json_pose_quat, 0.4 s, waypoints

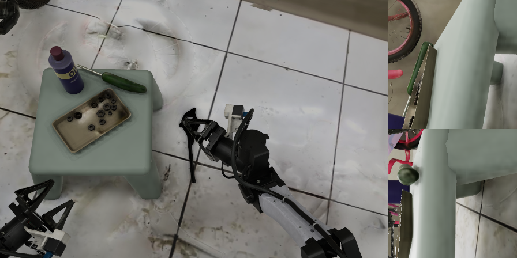R 385 -78 192, 62 75 -24, 1 -32 -95, 92. L 219 231 202, 71 -71 -4, -29 -23 -93, 92. Camera 29 -3 1071, 38 -8 -92, -3 -100 8
{"right": {"position": [0.385, -0.078, 0.192], "rotation": [0.554, -0.766, 0.189, -0.267], "gripper": 0.092}, "left": {"position": [0.219, 0.231, 0.202], "rotation": [0.141, -0.397, 0.604, -0.677], "gripper": 0.092}}

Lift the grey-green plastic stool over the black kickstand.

{"right": {"position": [0.402, -0.024, 0.178], "rotation": [0.656, -0.670, 0.251, -0.241]}, "left": {"position": [0.224, 0.179, 0.176], "rotation": [0.155, -0.163, 0.687, -0.691]}}
